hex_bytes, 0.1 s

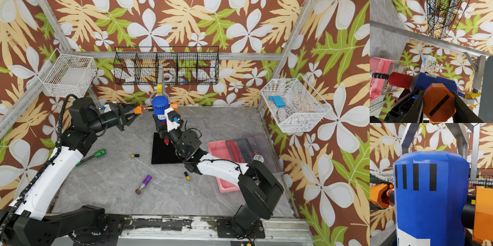R -95 518 481, -54 -28 79, 83 0 56, 62. L -191 488 475, 76 16 63, -2 -96 27, 36. Camera 871, 0 77 64, 100 0 0

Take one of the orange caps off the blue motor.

7FF7E38018388037F377A8B37398468AE8D187EBFC
